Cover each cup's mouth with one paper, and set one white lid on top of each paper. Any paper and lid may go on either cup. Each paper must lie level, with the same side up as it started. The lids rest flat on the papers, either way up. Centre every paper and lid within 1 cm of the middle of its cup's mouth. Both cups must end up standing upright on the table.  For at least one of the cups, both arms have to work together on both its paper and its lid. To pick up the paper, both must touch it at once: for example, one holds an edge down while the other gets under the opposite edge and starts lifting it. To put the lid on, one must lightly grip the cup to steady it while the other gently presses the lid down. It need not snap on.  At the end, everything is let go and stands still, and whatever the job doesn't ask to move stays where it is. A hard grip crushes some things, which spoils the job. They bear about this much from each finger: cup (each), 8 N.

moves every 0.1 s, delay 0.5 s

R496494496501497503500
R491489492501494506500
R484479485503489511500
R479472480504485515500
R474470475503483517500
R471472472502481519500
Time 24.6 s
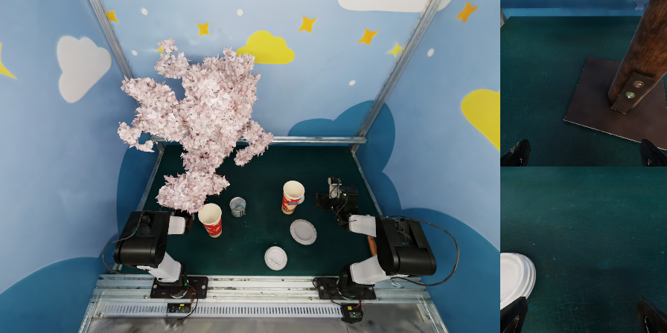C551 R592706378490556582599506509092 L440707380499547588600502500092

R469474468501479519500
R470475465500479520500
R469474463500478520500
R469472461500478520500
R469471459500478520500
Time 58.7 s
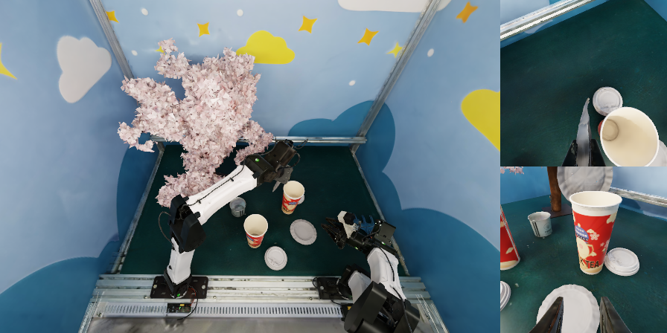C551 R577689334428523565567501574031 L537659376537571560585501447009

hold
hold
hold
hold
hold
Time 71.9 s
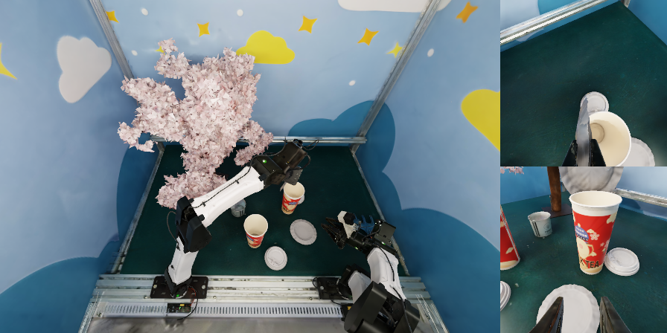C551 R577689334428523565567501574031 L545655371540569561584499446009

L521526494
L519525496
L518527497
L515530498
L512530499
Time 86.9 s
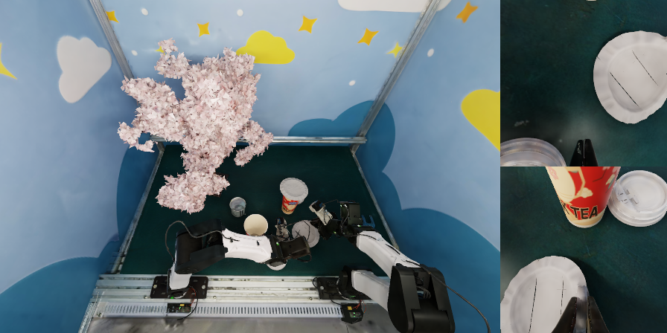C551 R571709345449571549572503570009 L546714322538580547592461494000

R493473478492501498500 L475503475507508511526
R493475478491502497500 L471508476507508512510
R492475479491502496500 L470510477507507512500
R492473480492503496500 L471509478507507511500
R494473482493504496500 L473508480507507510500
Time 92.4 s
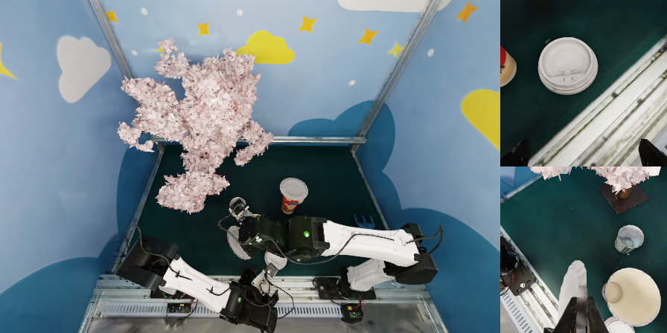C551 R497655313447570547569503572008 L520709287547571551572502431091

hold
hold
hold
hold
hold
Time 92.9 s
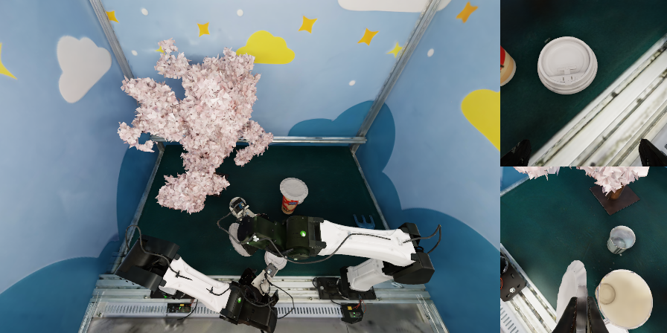C551 R497656315450570551571500570008 L520710287547572551572501431091

hold
hold
hold
hold
hold
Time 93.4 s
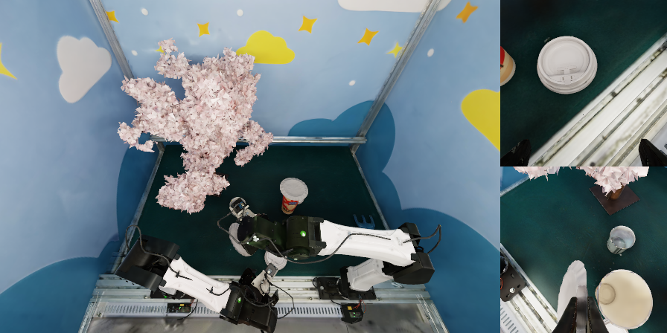C551 R497656315450570551571500570008 L520710287547572551572501431091

hold
hold
hold
hold
hold
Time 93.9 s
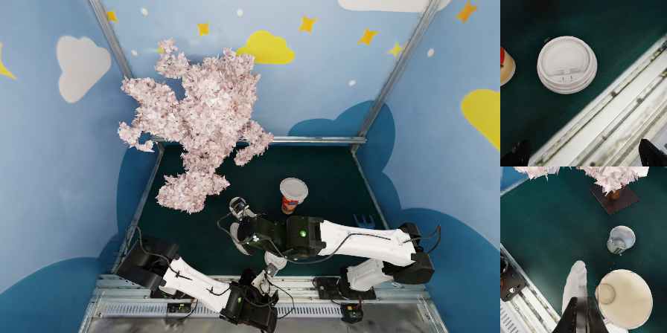C551 R497656315450570551571500570008 L520710287547572551572501431091

hold
hold
hold
hold
hold
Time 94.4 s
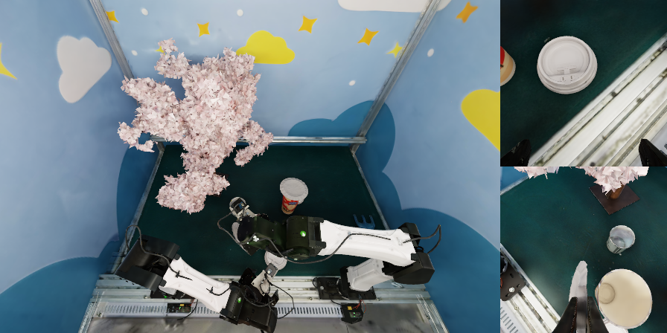C551 R497656315450570551571500570008 L520710287547572551572501431091

hold
hold
hold
hold
hold
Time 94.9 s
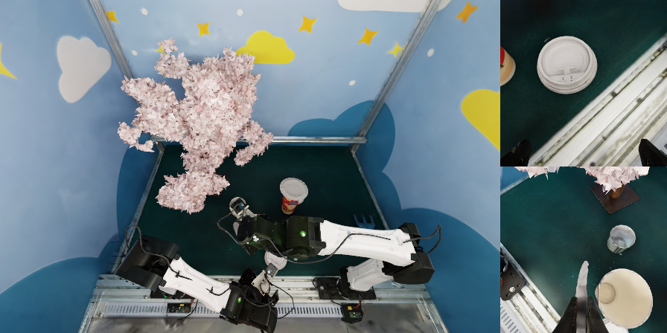C551 R497656315450570550571500570008 L520710287547572551572501431091

hold
hold
hold
hold
hold
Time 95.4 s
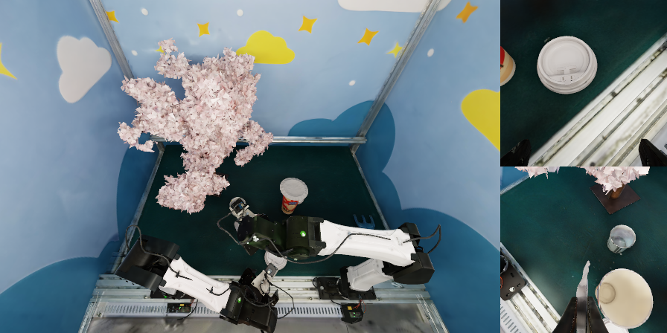C551 R497656315450570550571500570008 L520710287547572551572501431091

hold
hold
hold
hold
hold
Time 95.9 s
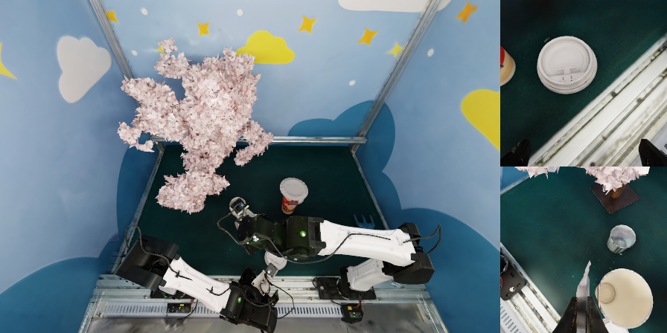C551 R497656315450571550571500570008 L520710287547572551572501431091

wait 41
R510501511
R520503522
R520503521
R525503523
R524503521501497503500
R519504516500497502500
R520509518501497502500
R517512518501496503500
R515514514501496502500
R513514513501497502500
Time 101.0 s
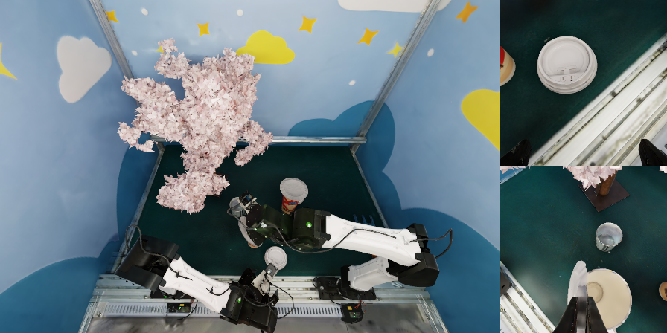C551 R504658323452572551573500569008 L520710287547572551572501431091

R506511509501496504500
R507515508501496503500
R507512508501497503500
R503508505502497504500
R501506503502497504500
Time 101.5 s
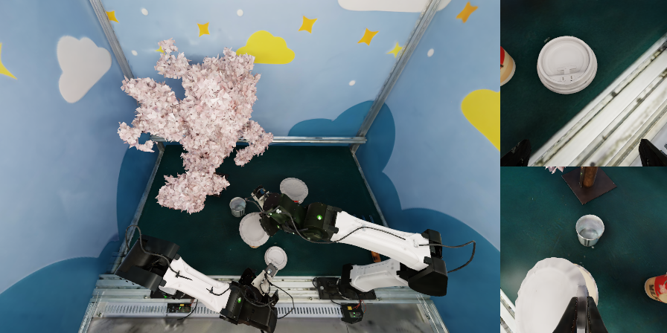C551 R514664331454573551573499568008 L520710287547572551572501431091

R501505503502498504500
R501502502502499503500
R501502502502499503500
R502503502501499503500
R503506502501499503500
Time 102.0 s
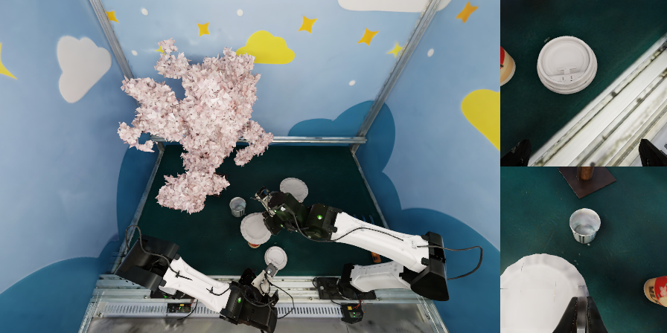C551 R517671334452573549572500569008 L520710287547572551572501431091

R504507502
R503503501
R501499501502499502500
R500497500502499502500
R501497500
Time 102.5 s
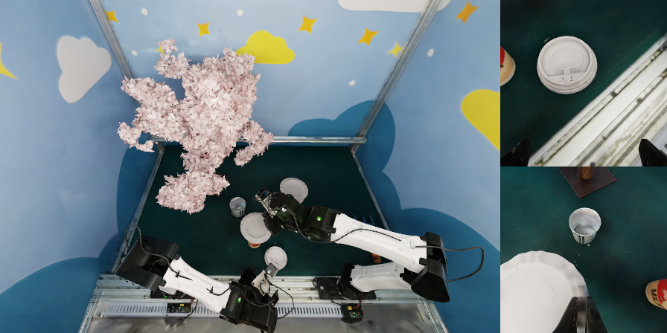C551 R517674335451572549572500570008 L520710287547572551572501431091

R501497500
R501497500
R501498500
hold
hold
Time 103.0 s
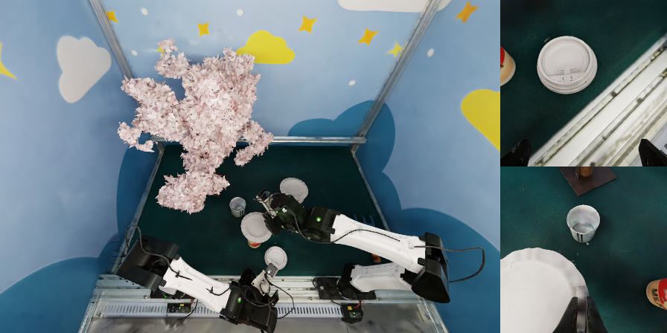C551 R518675335451572549571501570008 L520710287547572551572501431091

hold
hold
hold
hold
R499500501
R498501503
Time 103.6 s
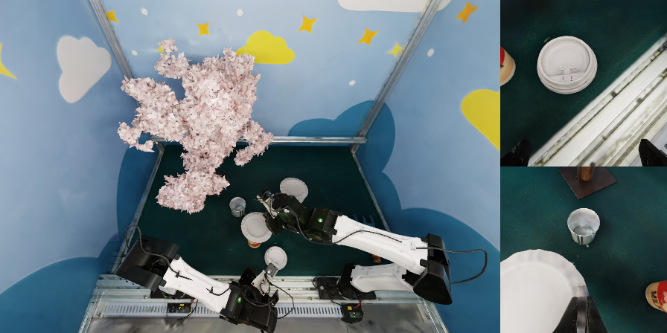C551 R518674335450571550571500571008 L520710287547572551572501431091

R498500503
R498500502
R498501501
R498501501
R498501501
R498501501
R498501501
hold
R499499501500500501523
R499498501500500501523
R499498500500500501513
hold
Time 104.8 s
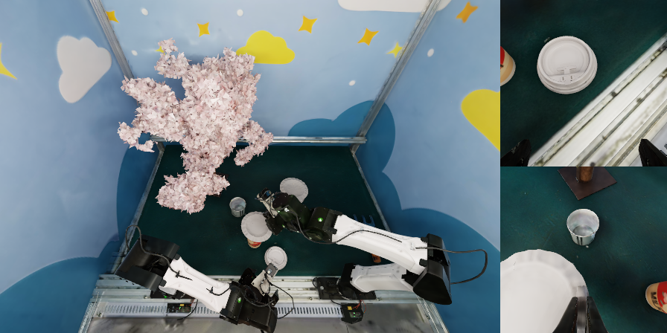C551 R518675336450571550571501570007 L520710287547572551572501431091

R500498500
hold
R501486501
R502474502
R512467508499494499540
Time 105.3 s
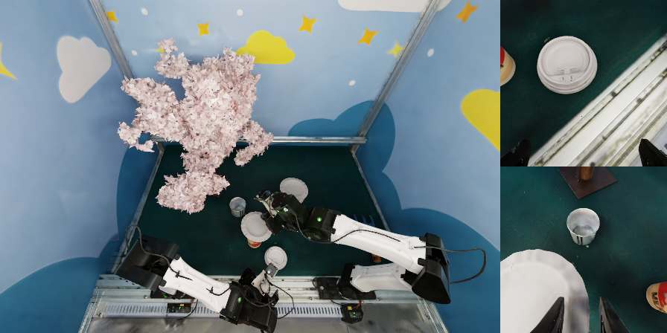C551 R517675336450571550571501571030 L520710287547572551572501431091

R523470513498487497540
R536484513496484494540
R540492507496481494523
R535496499496479495513
R535497497497479496500
R534497497498480497500
R531497496498482498500
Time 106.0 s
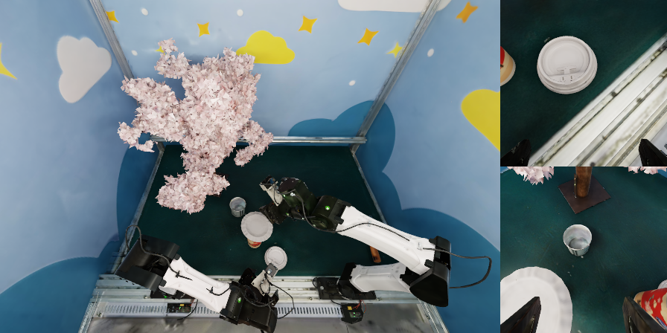C551 R521664343447569549569502572074 L520710287547572551572501431091

R531499497498482499500
R531501498498482500500
R526504497497484500500
R526508497497483501500
R527509497497483502500
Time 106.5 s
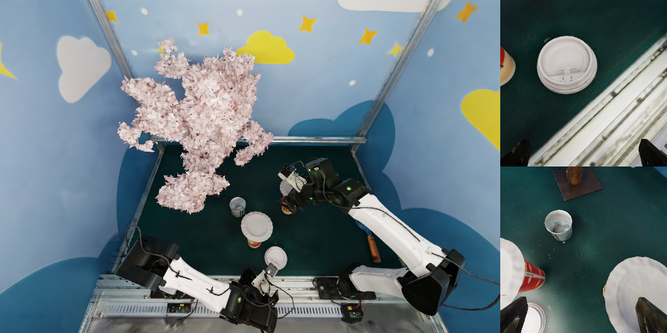C551 R538662351444573540559501581091 L520710287547572551572501431091

R522507496497485502500
R522509497497485503500
R523511498497484505500
R519510497497486505500
R519514499497486506500
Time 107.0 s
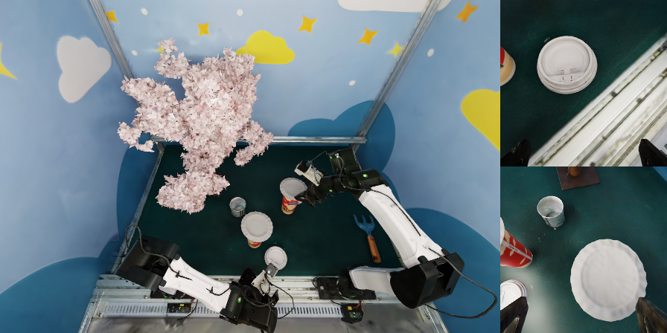C551 R552661356440573534549499587091 L520710287547572551572501431091

R517516498497484507500
R513513498497486507500
R514519502497486508500
R509522502497485510500
R509523505496485511500
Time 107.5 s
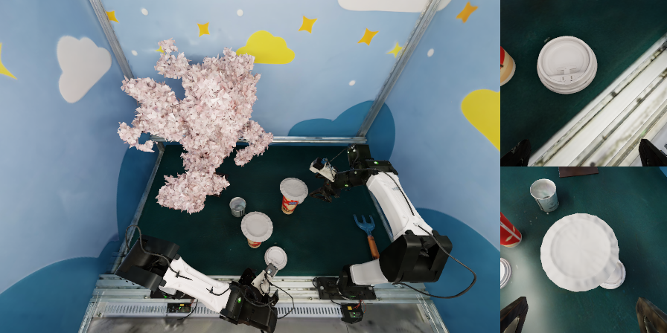C551 R566665361437572527539500592091 L520710287547572551572501431091

R503528508496485511500
R495528509496485511500
R490528510497485512500
R486529510496486512500
R483530509496487513500
